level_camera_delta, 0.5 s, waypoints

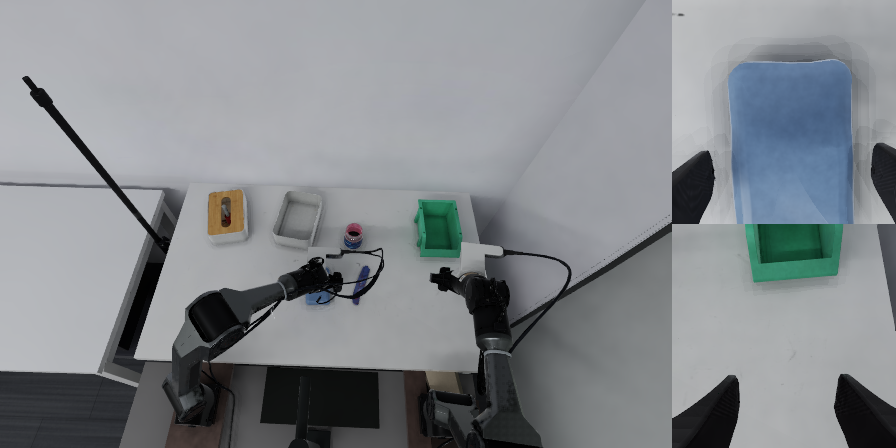R 302 799 351, 8 85 52, 99 -1 -14, 51. L -39 973 404, -1 95 31, 100 0 1, 87. Camera 1006, 1 85 53, 100 -2 0

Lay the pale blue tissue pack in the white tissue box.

R500500500500500500499 L501515503500499499497
